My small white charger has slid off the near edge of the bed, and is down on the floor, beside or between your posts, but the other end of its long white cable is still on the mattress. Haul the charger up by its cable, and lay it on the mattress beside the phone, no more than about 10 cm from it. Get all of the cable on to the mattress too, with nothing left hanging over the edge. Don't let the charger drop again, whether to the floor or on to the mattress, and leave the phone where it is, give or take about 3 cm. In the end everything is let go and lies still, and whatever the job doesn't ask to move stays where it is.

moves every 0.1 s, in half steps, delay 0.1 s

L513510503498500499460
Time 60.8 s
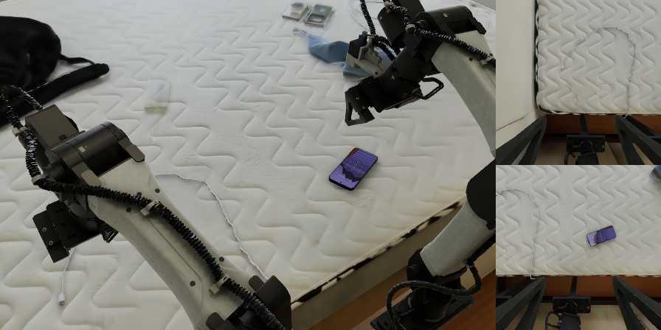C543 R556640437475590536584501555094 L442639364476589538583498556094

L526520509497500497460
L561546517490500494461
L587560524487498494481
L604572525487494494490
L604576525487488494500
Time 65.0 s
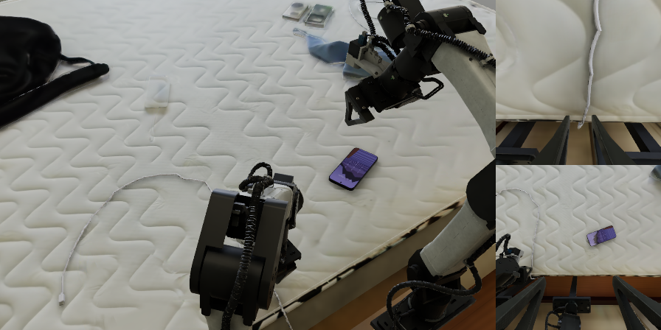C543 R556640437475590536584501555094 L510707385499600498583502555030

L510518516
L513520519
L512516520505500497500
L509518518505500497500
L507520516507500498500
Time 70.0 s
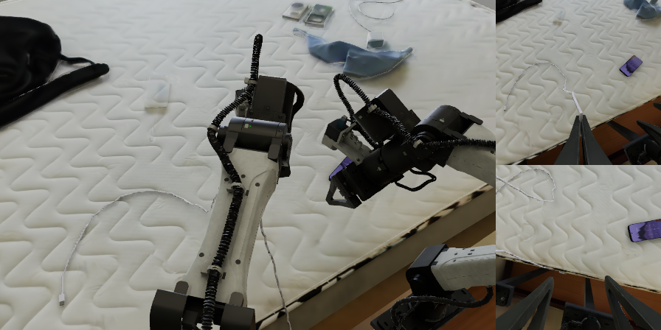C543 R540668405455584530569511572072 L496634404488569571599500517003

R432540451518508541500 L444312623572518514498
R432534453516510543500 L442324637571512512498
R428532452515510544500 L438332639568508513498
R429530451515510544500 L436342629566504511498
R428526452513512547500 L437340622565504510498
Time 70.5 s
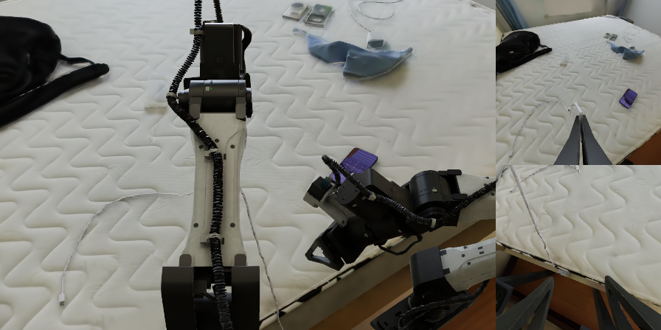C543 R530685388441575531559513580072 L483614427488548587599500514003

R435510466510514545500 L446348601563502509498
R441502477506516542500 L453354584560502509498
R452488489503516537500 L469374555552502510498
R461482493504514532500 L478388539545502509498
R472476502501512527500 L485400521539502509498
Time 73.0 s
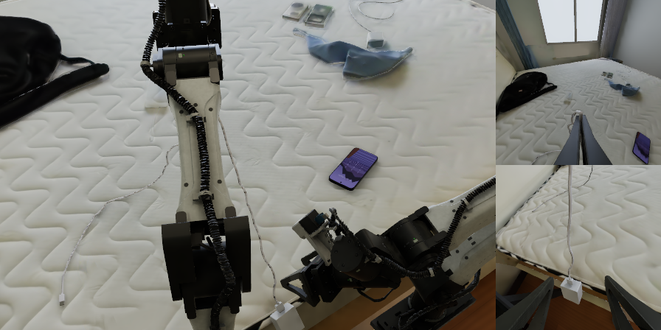C543 R519689381428559538559522578072 L473590444487516598599500513003

L499518504494500498498
L499516504
L500512503
L500512503
R492492504500500500490 L500512503
R484482510501500498490 L500512503
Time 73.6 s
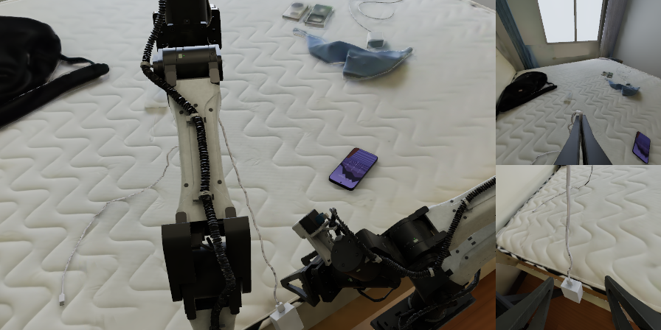C543 R519689381428559538559522578067 L473591444487516598599500513003

R473470517500500500494 L500512503
R462456520 L500512503
R450444518499498502500 L500510503
R447442516 L500508503
R445448516500496500500 L500506503
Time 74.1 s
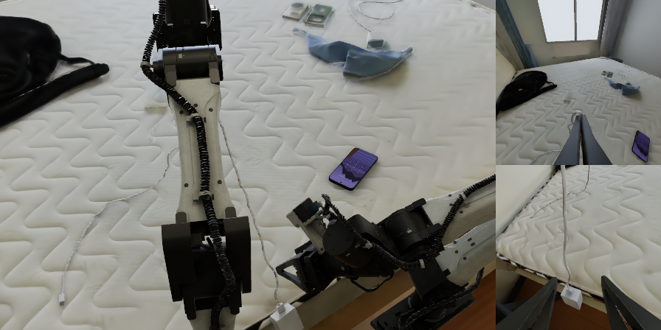C543 R515684385430559540562522576062 L473592444487518598599500513003

R446456517 L500504503
R442472519 L499502504
R439484519500496503500
R438496518500494506500
R436498517499494510500
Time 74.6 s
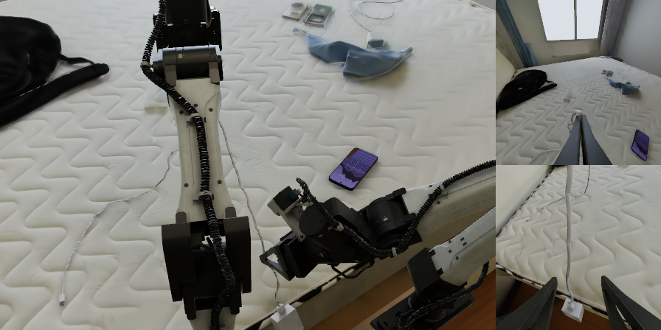C543 R508685390434563541563518575062 L473592444487518597599500513003

R442488514500494513500
R448484509500494513500
R459478505498494512500
R468478504499496510500
R472478502499496507460
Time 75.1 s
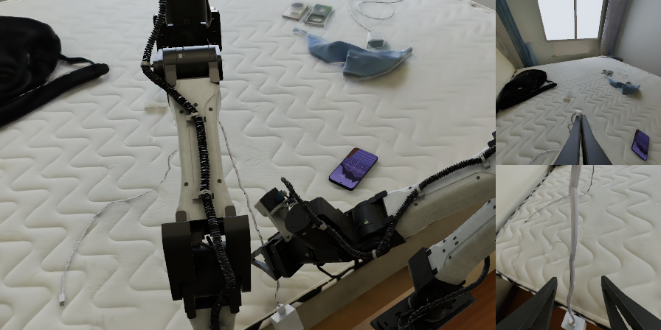C543 R504686392432561540562519576062 L473592445487519597599500513003

R475480502499496507460
R476480501500496506460
R477480502499496507477
R480480502500498506489
R485482503
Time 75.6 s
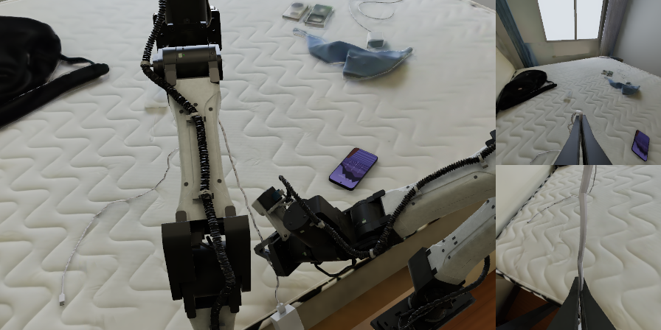C543 R502686391431561539561520577002 L473592445487518597599500513003

R487484503
R493488502
R497494503
R500498503
R500498503
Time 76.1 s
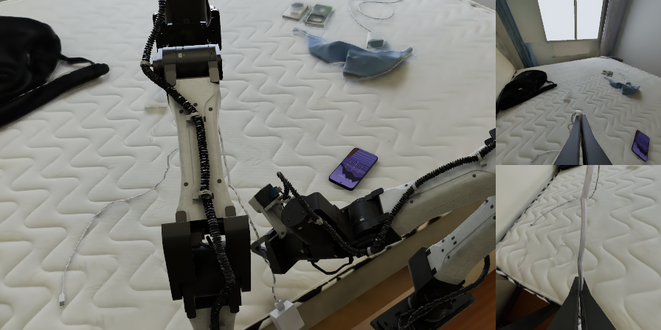C543 R501684391430560539560521577002 L473592445487518597599500513003

hold
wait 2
R507490501 L502504501
R513480500501504498498 L502508501498498499498
R531448497503510497498 L505514504497498497498
R551422496502518494498 L505520507497496495498
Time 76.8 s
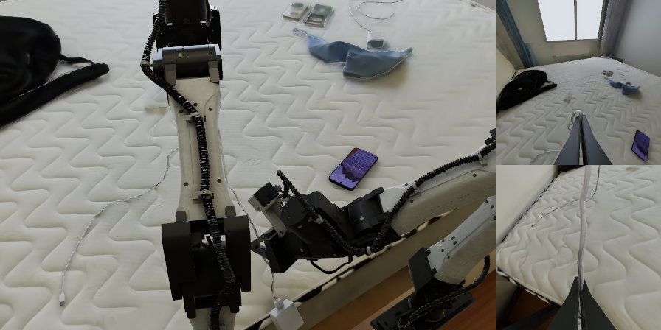C543 R500681392429559540561521577002 L473592445487518597599500513003

R576396493504526493498 L508532509495494491498
R595394493504532485498 L508542512492494488498
R615402506507538477498 L510556516489492483498
R628410519506542471498 L513558516490490481498
R641426559509544468498 L513574522485486477498
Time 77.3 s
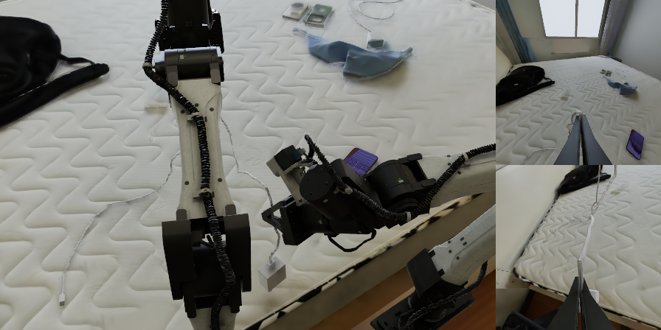C543 R508652388432555549569525568002 L474596446488521597599492514003

R651438591510546467498 L513584524484484476498
R644472624510540467498 L514588527482482472498
R631494639509534468498 L514598527480482470498
R608518638506522468498 L515610528479480466498
R579528621502506470498 L515622528476478464498
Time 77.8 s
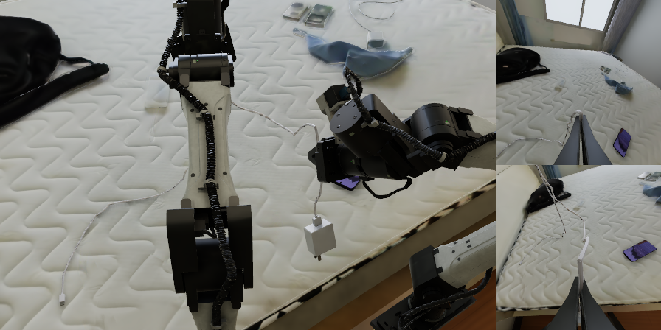C543 R531639415457556570589516542002 L478608450487531594595477521003

R553532618499496476498 L520626530474478462498
R535532621499490483498 L520628530474476460498
R524534627497488487498 L521632525471476460498
R516534631498488490498 L522636524469476459498
R512526635498488493498 L522638521468476457498
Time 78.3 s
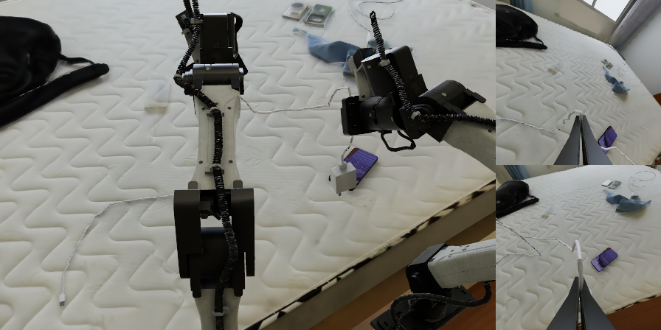C543 R548643444475562575596506528002 L483627457488545589584457533003

R515510641503492497498 L523636519469476459498
R520484645510496501498 L526630519469478459498
R523478650514498502498 L529622519471480460498
R522484644513500500498 L531614519473482461498
R525490638510502501498 L534604516475482461498
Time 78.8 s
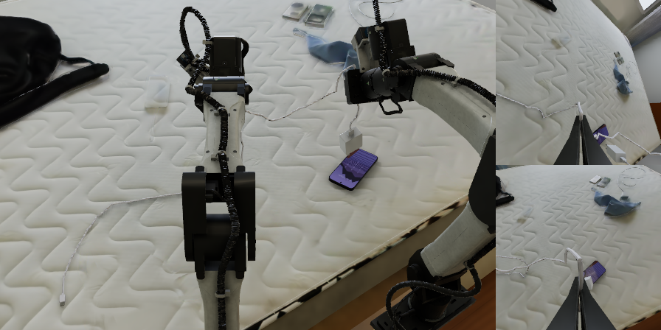C543 R557646475483563576598502520002 L486650463490561579566445551003

R519492620507500501498 L535590511478486464498
R516492605507500501498 L535580508480488468498
R510492584506500502498 L532566506482490472498
R506494568504500501498 L529558503482492477498
R500498547 L525546498484496484498
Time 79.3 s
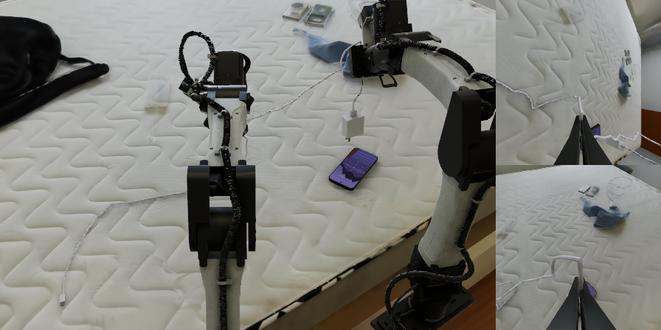C543 R564646497489560579599500515002 L489663467497568573550438560003

R497500531 L521540494486498488498
R494504516 L518532491488500493498
R491504508 L516526490490500497498
R487506503499494504498 L513524490490500499498
R486504501499494504498 L513524490490500499498
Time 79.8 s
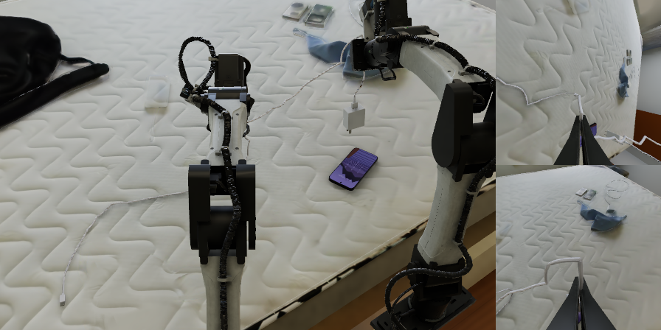C543 R565645501490560580599499514002 L490665468499569572546436562003

R487504503499494504498 L513524490489502501498
R487504503499494504498 L513524490490502502498
R489504501 L511520491492502501498
R492504501 L506516492493500502498
R494502500 L500512494
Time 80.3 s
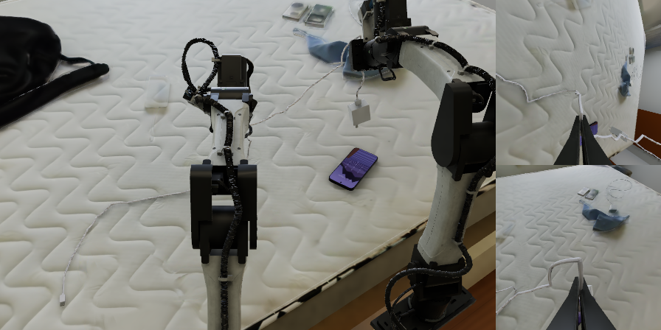C543 R564646501487560579599500516002 L492667467500571570546438563003

L497510497
L498504499
hold
L497496500
L497496500
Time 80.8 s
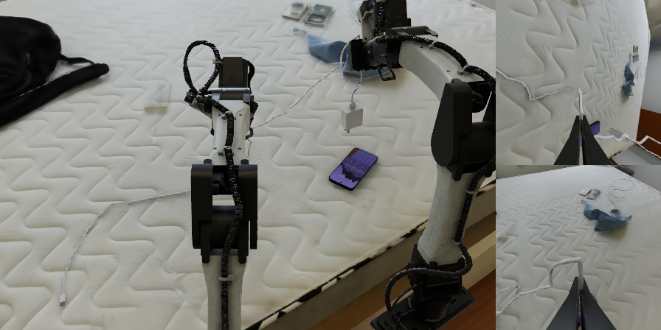C543 R563646501486560579599501517002 L492668466500573569546439565003

L497496500
L497496500
L497496500
L497496500
L497496500
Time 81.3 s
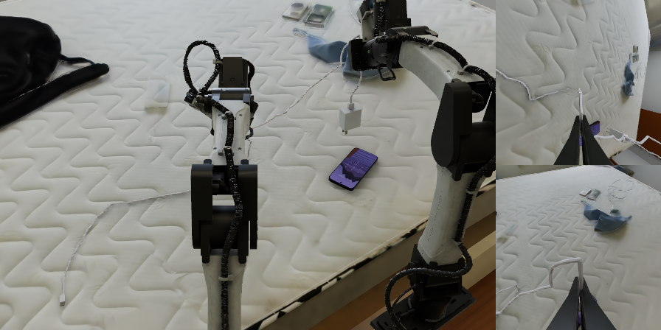C543 R563646501486560579599501517002 L492668466500573569546439565003

L497496500
hold
hold
hold
hold
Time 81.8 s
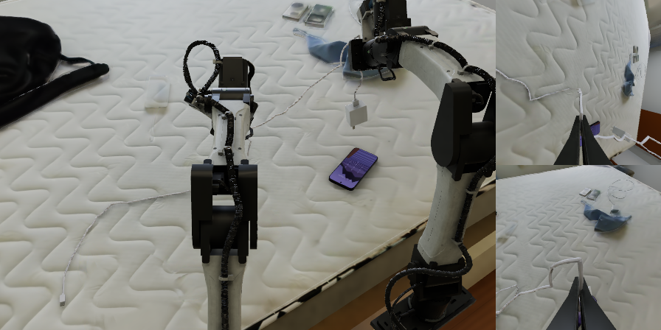C543 R563646501486560579599501517002 L492668466500573569546439565003

hold
hold
hold
hold
hold
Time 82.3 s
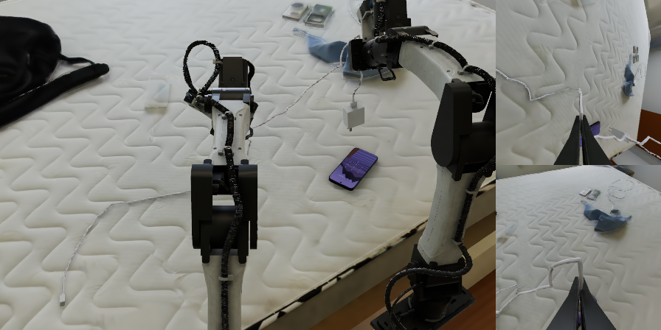C543 R563646501486560579599501517002 L492668466499573569546439565003

hold
hold
hold
hold
hold
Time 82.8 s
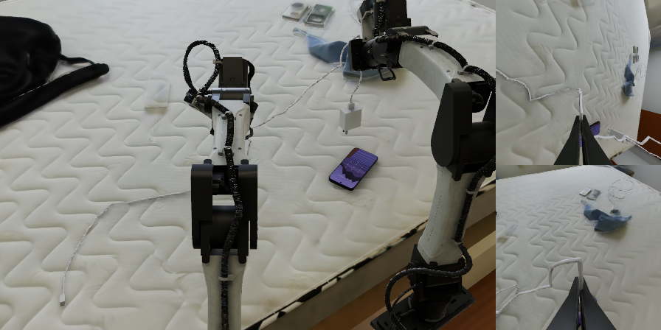C543 R563646501486560579599501517002 L492668466499573569546439565003

hold
hold
hold
hold
hold
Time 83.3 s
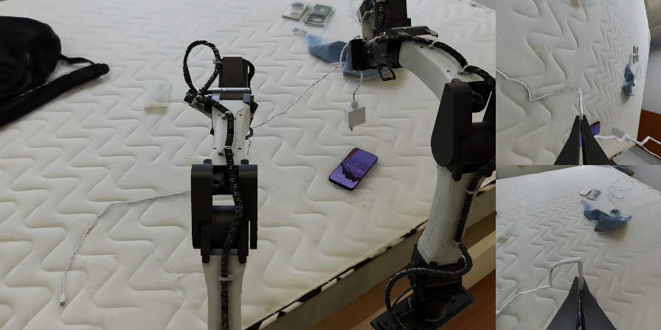C543 R563646501486560579599501517002 L492668466499573569546439565003

hold
hold
hold
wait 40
R493512499 L496502499
R488522498500498497498 L493504496498498499498
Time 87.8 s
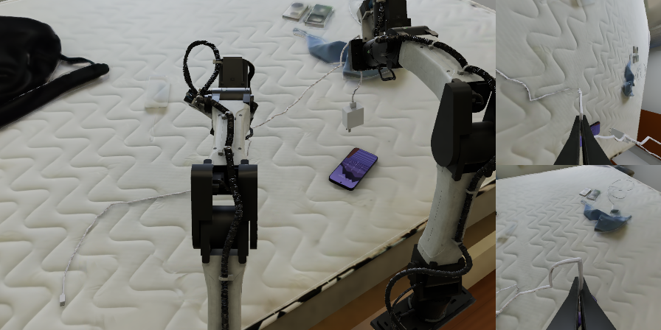C543 R563646501486560579599501517002 L492669466499573569546439565003

R476542498500494494498 L479508490498492496498
R462552499501492493498 L470508486497488495498
R449550499505488491498 L448512477495480491498
R445546503506486490498 L430512475493474489498
R444538505507484488498 L416518469492468488498
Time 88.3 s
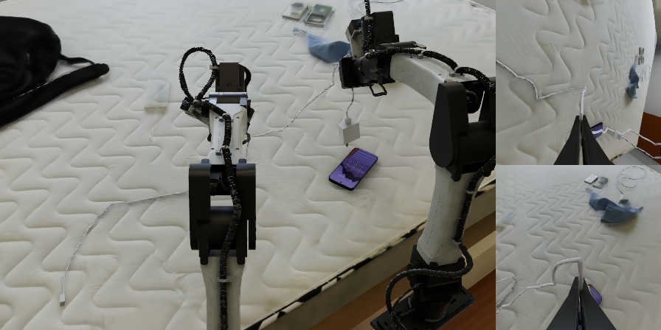C543 R557659498483565574597499523002 L487673463497576565540441570003

R445530506507482485498 L412522465490466487498
R442528504506480484498 L413528461489464485498
R441528502504478483498 L411530459487464484498
R442534501502474479498 L413534458486464486498
R442540498501470477498 L414538453484464484498
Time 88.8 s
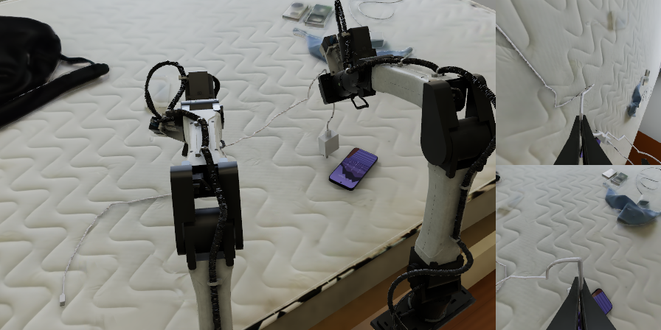C543 R545667497478567571593492536002 L470677457490580560520443579003

R443552494498464472498 L418546449482464485498
R441564492495460469498 L420550446480464483498
R432570490491454467498 L421554444480464483498
R428568489493450465498 L421562444479466482498
R421566486491442464498 L424574444476466482498
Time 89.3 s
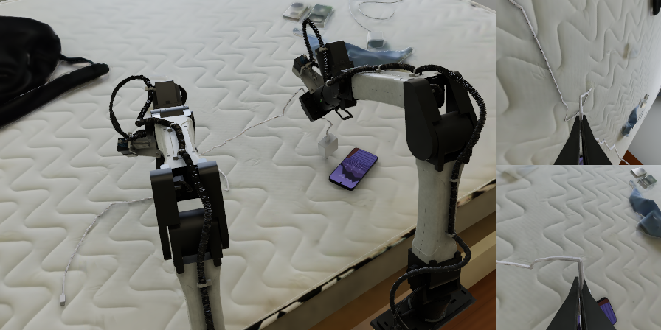C543 R534681496475573563579478557002 L454682450485584553499446584003

R419570479488438461498 L426582445476468482498
R421572470484434457498 L430594446474468481498
R426574461480432455498 L432610448471470478498
R432574453479432454498 L433622446470468477498
R438574450477430452498 L433622446470468477498
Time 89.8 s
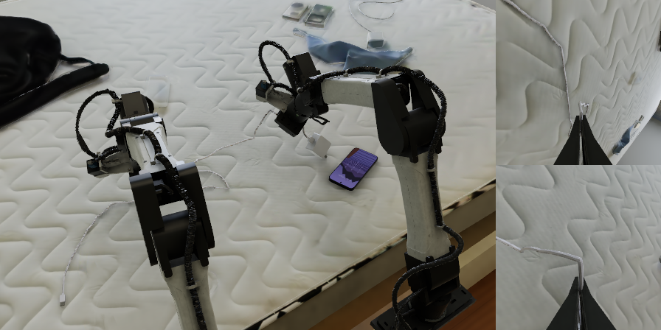C543 R518694495472583549546466582002 L438690443481588544478453586003

R442574448476432454498 L435606450474470478498
R444574445476432454498 L435590456478470479498
R455566444476440457498 L444580461480474480498
R465560445477446459498 L456580463480476480498
R483544452481460466498 L476572467481482482498
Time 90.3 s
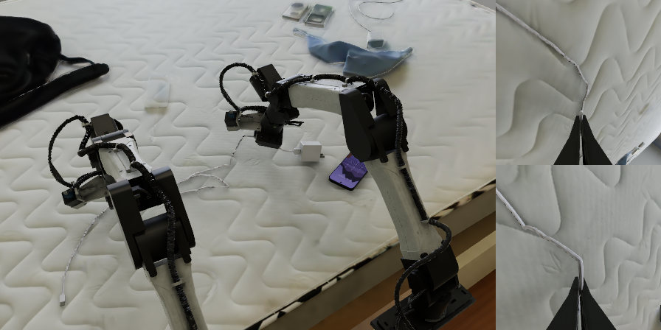C543 R506705491476591534507466594002 L425700437480592535462460584003

R499532457483472473498 L489566470483486483498
R511524462485482477498 L501558477484492484498
R513518469486488483498 L503552481485494487498
R513516472488494487532 L504550483486496488532
R513514472488496487532 L505550481486496488532
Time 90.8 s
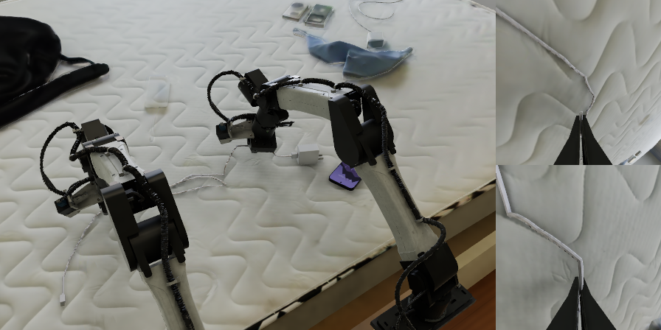C543 R503708488480594528491469595011 L422703435481593532457463582012

R512514473489496488522 L505550481485496487522
R512514473489496488500 L505550481485496487500
R509512476491498489500 L505546481486498488500
R508510481491498492500 L507532482489498491500
R510486482494500495500 L510494485497500495500
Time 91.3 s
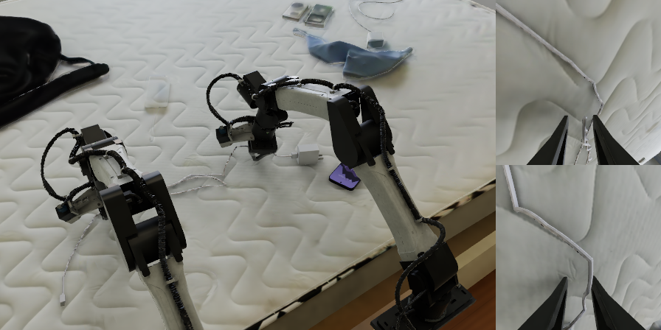C543 R503710486483595525488473596033 L422709433484595526454470584034

R513462485 L512462489
R522418471 L518416476
R529374462 L526372459
R536338452505500504500 L535336446506500502500
R542314444508500506500 L539318438507500504500
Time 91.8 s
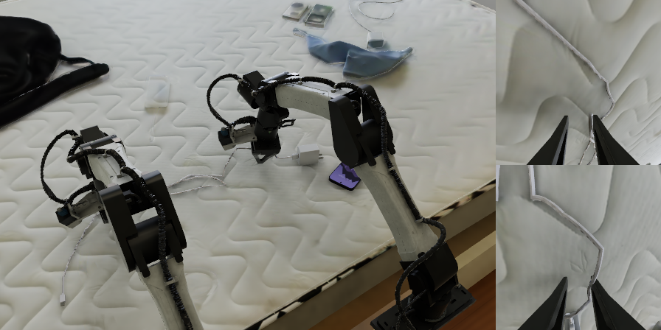C543 R507702481486597521487477597033 L424700428486596523453473584034

R539348447506500505500 L534354445506500502500
R537396450 L531402450
R527452462 L522454464
R520480473 L516478474
R514484480 L511478483
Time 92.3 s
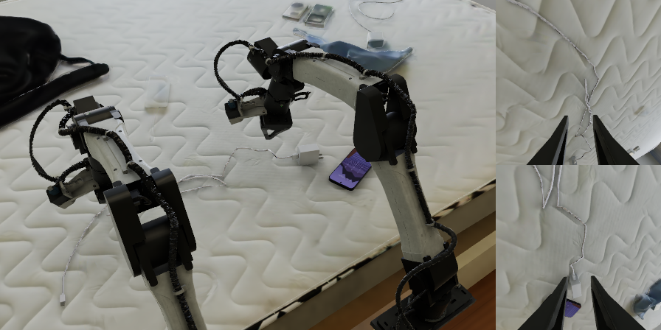C543 R511683476484596524488474596033 L428683422485596525453471584034

R510480485 L509478489
R507480488 L508476491
R509480489 L506476492
R506476492 L505476494
R503472497505500504500 L503474497506502502500
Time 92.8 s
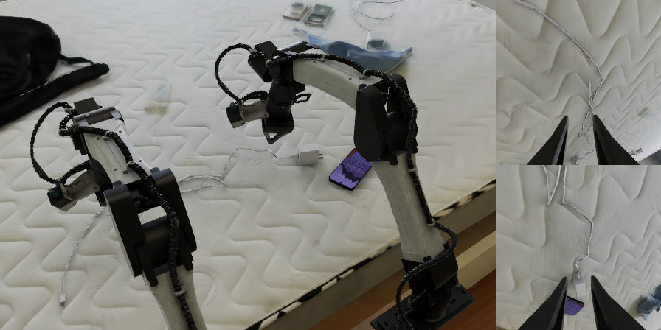C543 R512684474486597522487476596033 L429682421486596524453472584034

R500478500 L503482500
R500492500 L500494500
L499504502
R500508500 L499508502
R500506500 L499508502
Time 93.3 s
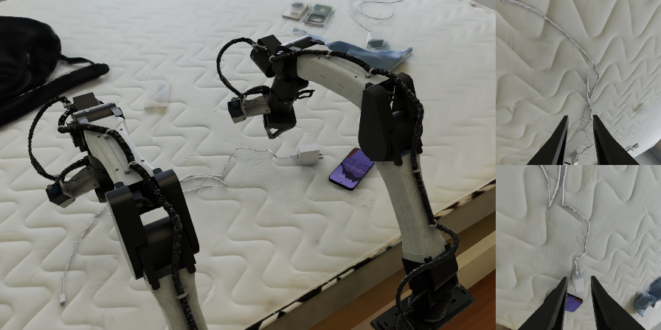C543 R512680474484596524488474596033 L429679420485595526453470583034

R500504500 L499506502
R500506500 L497504503
R502504501 L497502503
R500504500 L497502503
R500504500 L499502504
L499502504
L497502503
L499502504
L499502504
L499502504
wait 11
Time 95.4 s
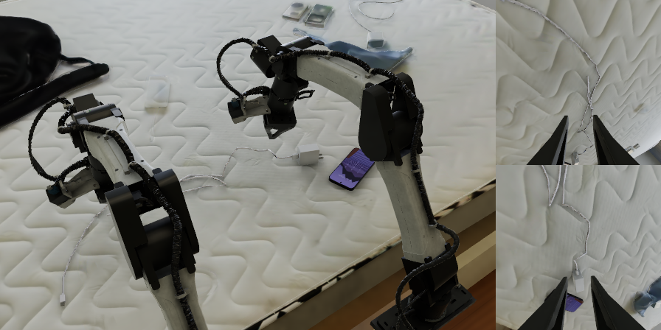C543 R512680474484596524488474596033 L429679420485595526454470583034

hold
hold
hold
hold
hold
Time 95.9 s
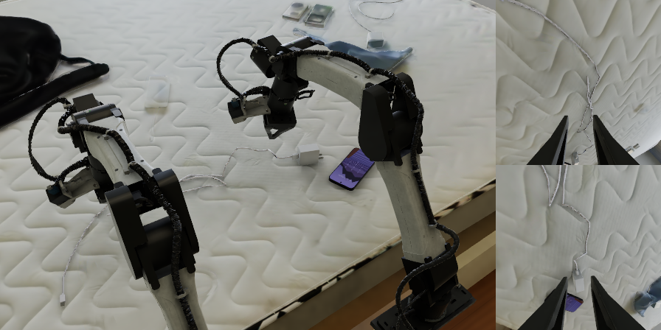C543 R512680474484596524488474596033 L429679420485595526454470583034

done
